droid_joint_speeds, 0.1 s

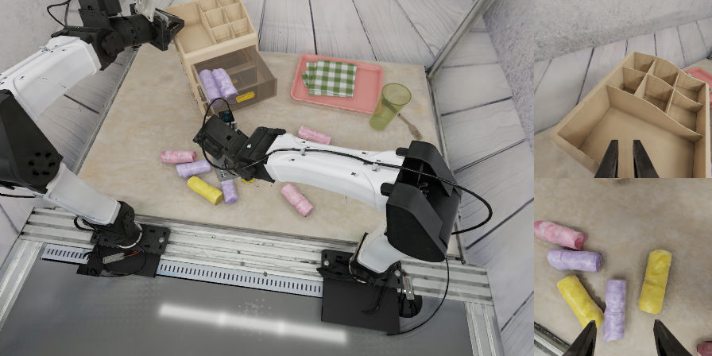R joints 68 96 71 -37 15 38, 197 52 132, 42 33 -85, 46 -88 -11, 53. L joints 0 92 76 -8 26 12, 484 228 292, 82 -45 -35, -49 -87 -2, 13. Camera -102 -77 708, 42 6 -91, 14 -99 0

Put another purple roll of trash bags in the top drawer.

[0.06, 0.19, -0.35, 0.53, -0.02, 0.13, 0.42, 0.00, -0.01, -0.01, 0.02, 0.00, 0.00, 0.87]
